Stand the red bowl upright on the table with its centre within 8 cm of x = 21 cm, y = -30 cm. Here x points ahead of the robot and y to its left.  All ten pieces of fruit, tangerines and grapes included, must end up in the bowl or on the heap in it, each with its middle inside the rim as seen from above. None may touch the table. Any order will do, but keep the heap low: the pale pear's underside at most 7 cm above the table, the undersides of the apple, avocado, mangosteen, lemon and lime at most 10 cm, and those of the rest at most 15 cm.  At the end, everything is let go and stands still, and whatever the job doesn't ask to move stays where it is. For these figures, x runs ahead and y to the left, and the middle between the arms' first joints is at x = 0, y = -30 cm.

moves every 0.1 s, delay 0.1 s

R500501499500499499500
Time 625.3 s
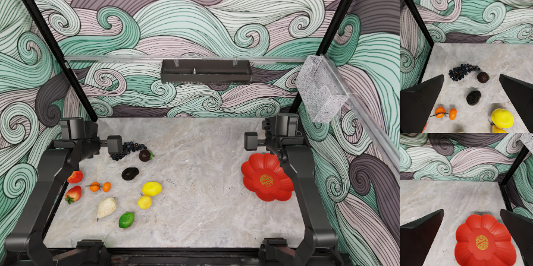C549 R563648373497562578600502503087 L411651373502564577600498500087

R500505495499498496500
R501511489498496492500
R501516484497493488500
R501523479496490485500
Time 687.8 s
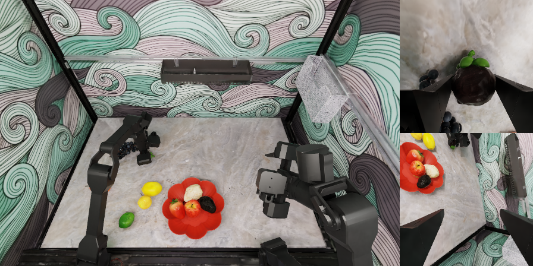C549 R547627325470567568519435573086 L434717398500600499525499403055

L500500500500500500460
L500499500500500500460
L500500500500500500460
L500493500
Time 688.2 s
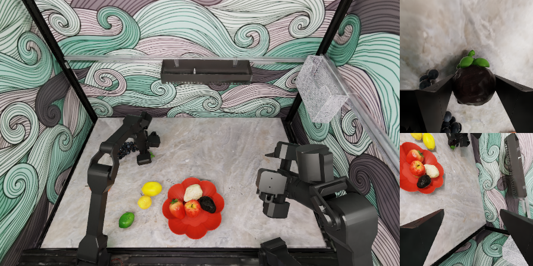C549 R547627325470567568519435573086 L434717398500600499525499403055

L500488499
L500484500
L500484500
L500485499
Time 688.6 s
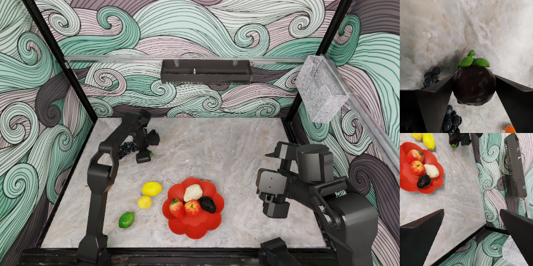C549 R547627325470567568519435573086 L434711398500600499526499403055

L500486500
L500492500
L500498500
hold
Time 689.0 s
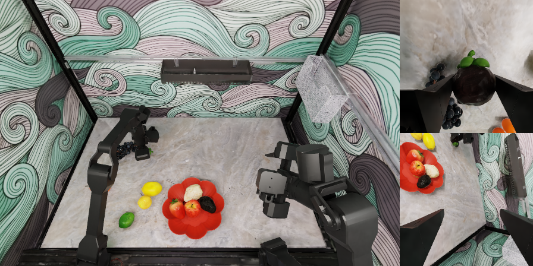C549 R547627325470567568519435573086 L434708398500600499526499403055

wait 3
L502500499
L508499496500499500490
L519496492500497499490
L528494487500496499490
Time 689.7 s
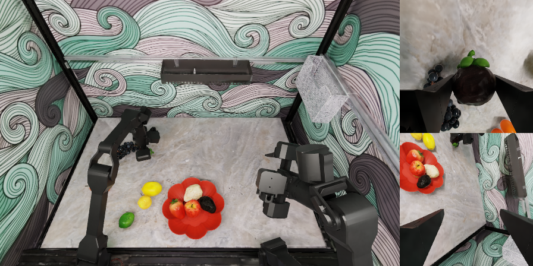C549 R547627325470567568519435573086 L437707396500600498527499404055

L535493482500495499490
L542493477500495499490
L546492472500494499490
L549490466500493499490
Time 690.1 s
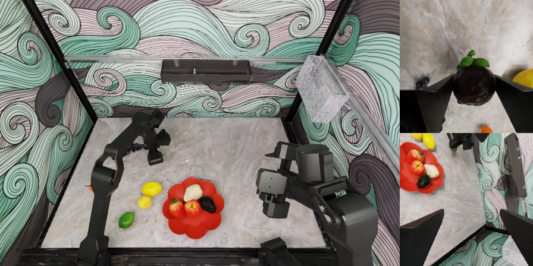C549 R547627325470567568519435573086 L453704387500600499534499406055

L550490460500492499490
L550490455499491499490
L548490451499491499490
L545490447499491499490
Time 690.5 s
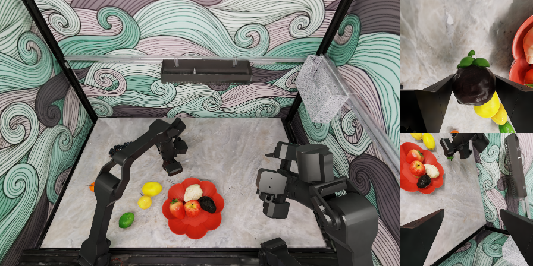C549 R547627325470567568519435573086 L472700370500600498545498411055

L540491444499491499490
L536491442499491499490
L530491442500491499490
L525493443499492499490
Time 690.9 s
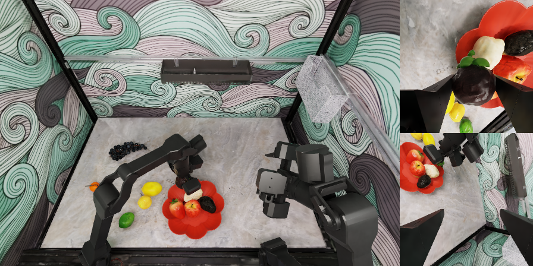C549 R547627325470567568519435573086 L488696344501600499557499418055

L520494445499492499490
L515495448499492499490
L511496452499494500490
L507496457499494500490
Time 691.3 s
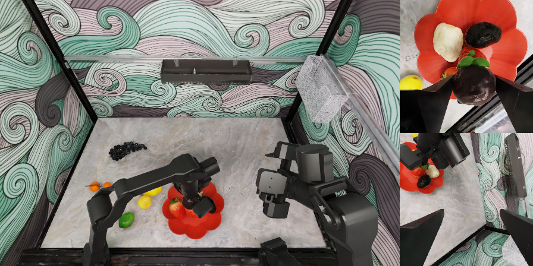C549 R547627325470567568519435573086 L493694324501600499565499424055

L505496464500495499490
L502498471500496500490
L501499479499497500490
L501499488
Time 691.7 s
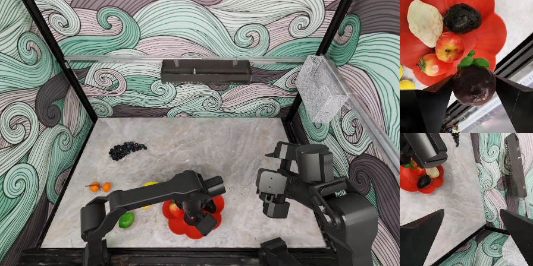C549 R547627325470567568519435573086 L494693314501600499569499427055

L500499496
hold
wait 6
L500506500
L501513500
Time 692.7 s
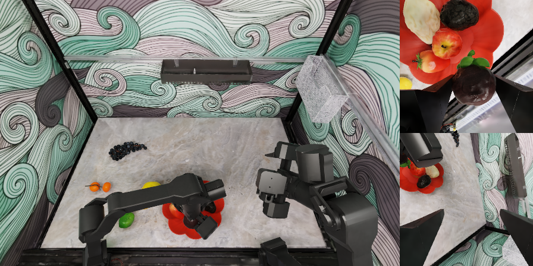C549 R547627325470567568519435573086 L494694313501600499569499428055

L501515500
L501515499
L500515500
L500516500
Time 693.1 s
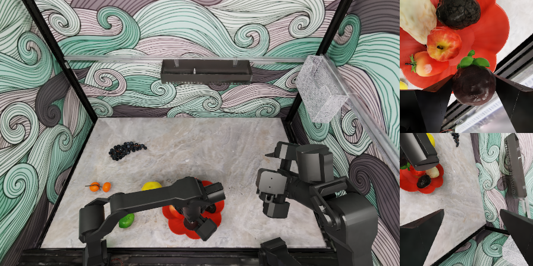C549 R547627325470567568519435573086 L494700313501600499569498428055

L500511500
L501510500
L501512500
L501515500
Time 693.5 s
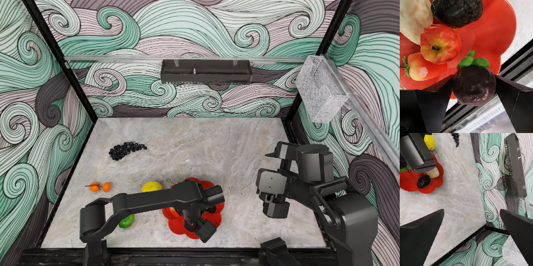C549 R547627325470567568519435573086 L494705313501600499569498428055

L501516500
L500516500
L500515500
L501509500
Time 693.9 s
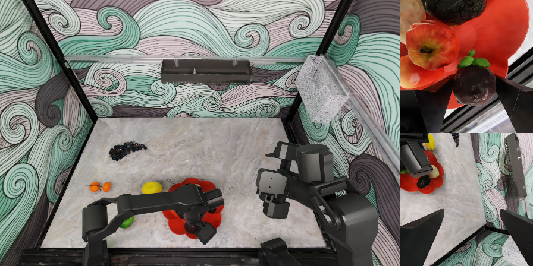C549 R547627325470567568519435573086 L494710313501600499569498427055

L500504499500500500519
L500501500500499500519
L500500500500500500518
hold
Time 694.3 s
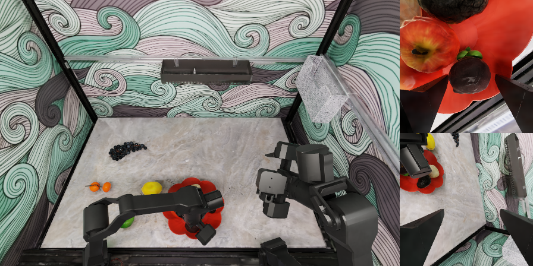C549 R547627325470567568519435573086 L494711313501600499569499428073

hold
hold
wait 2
L500494500
L499488500
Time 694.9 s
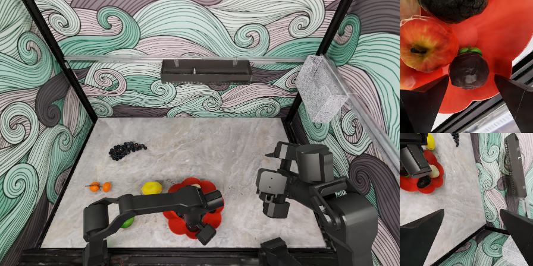C549 R547627325470567568519435573086 L494710313501600499569498428071

L500485500
L500485500
L499485500
L500484500
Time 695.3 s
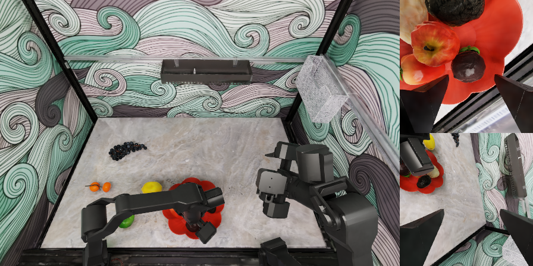C549 R547627325470567568519435573086 L494704313501600499569498428071

L500485500
L500486500
L499487500500500500510
L500486500500500500510
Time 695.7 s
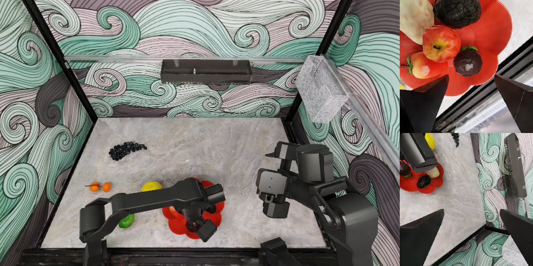C549 R547627325470567568519435573086 L494698313501600499569499428081

L500491500
L500496500
hold
hold
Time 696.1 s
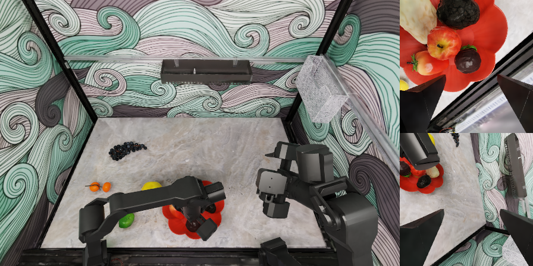C549 R547627325470567568519435573086 L494697313501600499569499428081

L497501504500497500500
L487501515500489500500
L473502528500480500500
L458504538500470500500
L447506541499464499500
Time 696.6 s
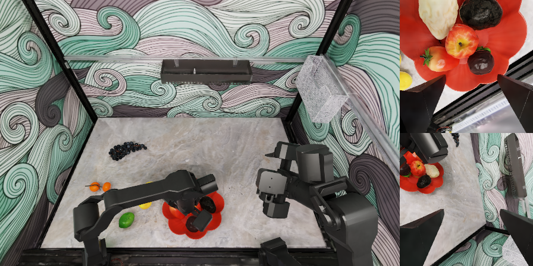C549 R547627325470567568519435573086 L484697322501600499585499447081

L439507540499459499500
L434508534500458499500
L434510525500458500500
L439510517500461500500
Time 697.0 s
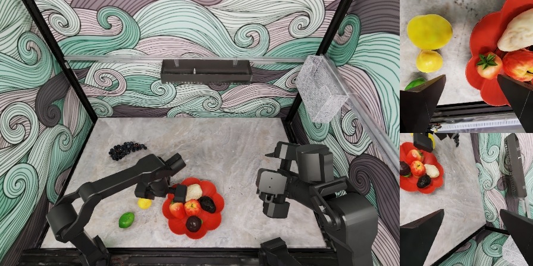C549 R547627325470567568519435573086 L456701336502600500600498509081

L447510509499467499500
L460508504500475499500
L476505501500485500500
L490502500500494500500
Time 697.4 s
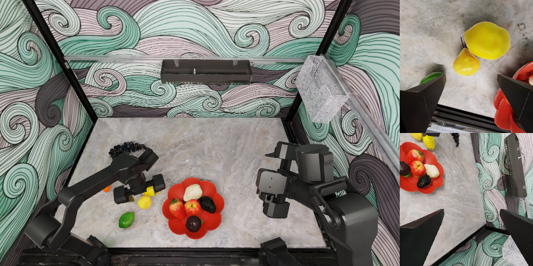C549 R547627325470567568519435573086 L442703338501600501592498538081

L498500500
hold
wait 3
L500504502500507501500
L500508503500514501500
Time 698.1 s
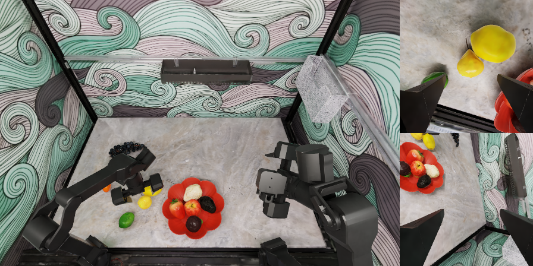C549 R547627325470567568519435573086 L442704338502600501594498534081

L500510503500517501500
L500510502500518500500
L500513501500511500500
L500515501500503500500
